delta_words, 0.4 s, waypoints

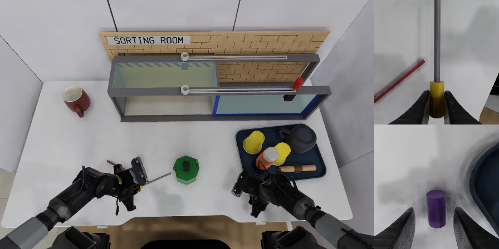R 244 840 144, 5 100 7, 47 -8 88, 37. L -162 788 162, 28 95 13, 41 1 -91, 13. Camera 868, 1 89 45, 100 -1 0

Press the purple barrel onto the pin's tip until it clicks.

R left 2 down 15 away 4 tipaway 1 close 1 L right 0 close 13
